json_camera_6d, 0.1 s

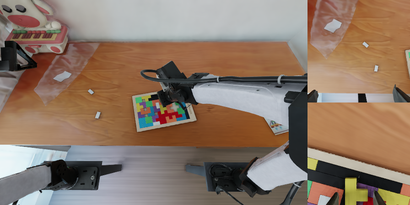R 53 -27 596, -19 4 98, 90 -40 19, 41. L -357 -96 325, 1 -1 100, 100 -2 -1, 92. Camera 558, 0 -42 -91
{"right": {"position": [0.053, -0.027, 0.596], "rotation": [-0.400, -0.916, -0.046, 0.896, -0.401, 0.192], "gripper": 0.041}, "left": {"position": [-0.357, -0.096, 0.325], "rotation": [-0.025, -1.000, -0.015, 1.000, -0.024, -0.008], "gripper": 0.092}}

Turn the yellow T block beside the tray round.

{"right": {"position": [0.053, -0.027, 0.596], "rotation": [-0.401, -0.915, -0.046, 0.895, -0.402, 0.192], "gripper": 0.042}, "left": {"position": [-0.357, -0.096, 0.325], "rotation": [-0.024, -1.000, -0.015, 1.000, -0.024, -0.007], "gripper": 0.092}}
